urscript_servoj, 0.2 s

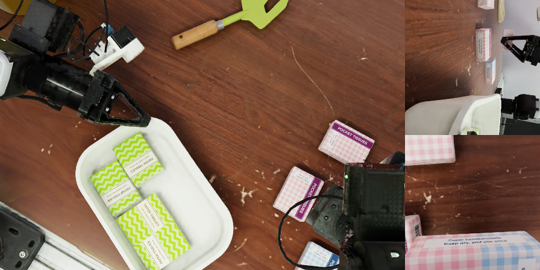R joints 28 87 53 -40 12 31, 287 -188 63, 30 -7 -95, -8 -100 4, 63. L joints 2 95 36 -13 71 -13, 262 155 75, 12 -94 -32, -3 -33 94, 4. Camera 157 -6 760, 18 10 -98, 49 -87 0
servoj([0.4869, 1.5254, 0.9229, -0.7037, 0.2047, 0.5357]) # right
rq_move(92) # right
servoj([0.0332, 1.6604, 0.6225, -0.2343, 1.2326, -0.2235]) # left
rq_move(245) # left

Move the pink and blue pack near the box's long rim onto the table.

servoj([0.4282, 1.5670, 0.8238, -0.5308, 0.1776, 0.4006]) # right
rq_move(127) # right
servoj([0.0342, 1.6623, 0.6169, -0.2356, 1.1813, -0.2301]) # left
rq_move(244) # left
